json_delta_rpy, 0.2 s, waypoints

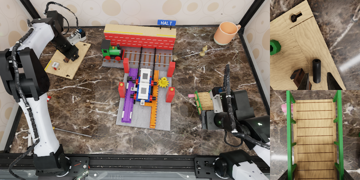R 182 -274 70, 38 4 -92, 6 -100 -2, 67. L 516 342 42, 21 -4 -98, -65 -75 -11, 30. Camera -3 5 702, 43 3 -90, 1 -100 -3

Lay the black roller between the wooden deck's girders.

{"right": {"position": {"x": 4.0, "y": -2.0, "z": 4.0}, "rotation": {"roll": -0.5, "pitch": -1.7, "yaw": -0.2}, "grip": 0.28}, "left": {"position": {"x": 6.0, "y": 4.0, "z": -14.0}, "rotation": {"roll": 2.8, "pitch": 0.0, "yaw": 1.3}}}
